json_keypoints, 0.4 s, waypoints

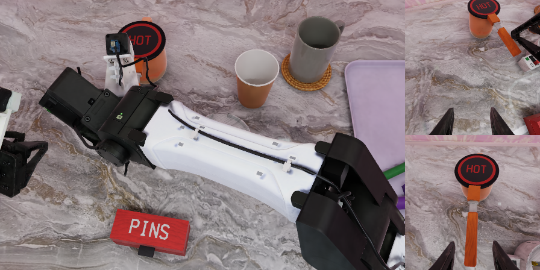R 354 136 144, 74 7 -67, 8 -100 -1, 45. L 261 287 159, 68 -30 -67, -39 -92 2, 42. Camera -5 1 723, 45 2 -89, 1 -100 -2
{"right": {"points": [265.1, 127.5, 224.8, 351.0, 168.0, 144.6, 356.2, 103.5, 143.7]}, "left": {"points": [179.8, 322.5, 239.2, 249.5, 258.0, 159.6, 273.4, 315.1, 158.3]}}

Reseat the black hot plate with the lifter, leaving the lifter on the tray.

{"right": {"points": [260.5, 135.5, 220.1, 350.2, 169.6, 141.3, 352.9, 105.8, 142.6]}, "left": {"points": [179.2, 328.4, 245.3, 248.3, 261.8, 167.0, 274.6, 317.5, 167.1]}}
